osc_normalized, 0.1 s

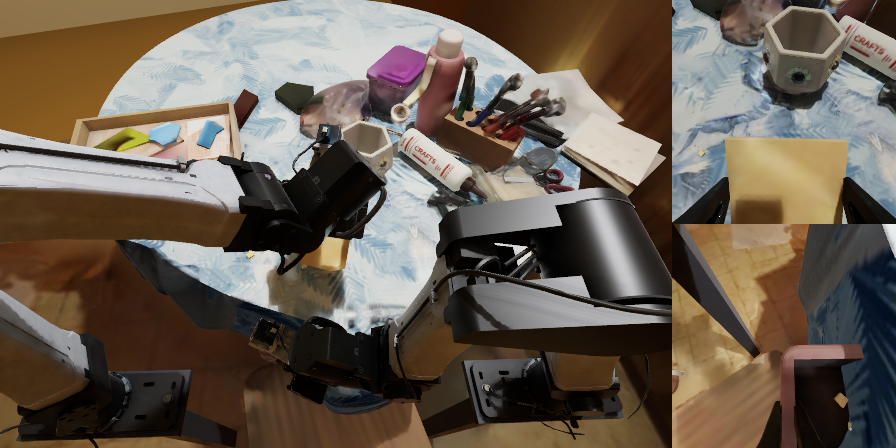R 68 76 -48, 24 67 -70, 94 -34 0, 10. L 265 -6 123, 72 -20 -66, -24 -97 3, 80. Camera -84 8 558, 57 -4 -82, -4 -100 2

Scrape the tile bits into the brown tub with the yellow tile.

[0.000, 0.000, 0.000, 0.000, 0.000, 0.000, 1.00, 0.115, 0.025, 0.011, -0.009, -0.075, 0.098, 0.18]
